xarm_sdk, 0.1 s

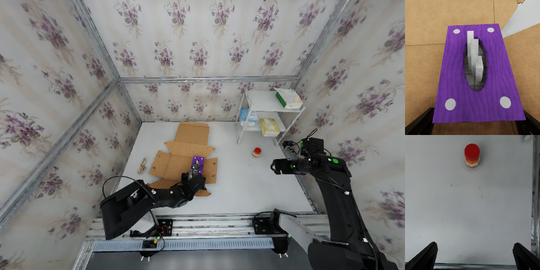R 224 -344 202, 42 1 -91, 1 -100 0, 91. L 259 94 28, 79 -16 -60, -21 -98 -2, 92. Camera -56 59 788, 64 -1 -77, -2 -100 1
right.set_servo_cartesian([223.7, -343.9, 202.1, -179.9, -24.7, 0.5])
right.set_gripper_position(832)
left.set_servo_cartesian([259.3, 93.7, 28.1, -178.0, -53.2, -13.7])
left.set_gripper_position(836)

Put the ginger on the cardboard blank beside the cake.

right.set_servo_cartesian([223.6, -343.7, 202.0, -179.9, -24.7, 0.6])
right.set_gripper_position(833)
left.set_servo_cartesian([271.7, 89.2, 52.1, -181.1, -57.8, -9.6])
left.set_gripper_position(839)
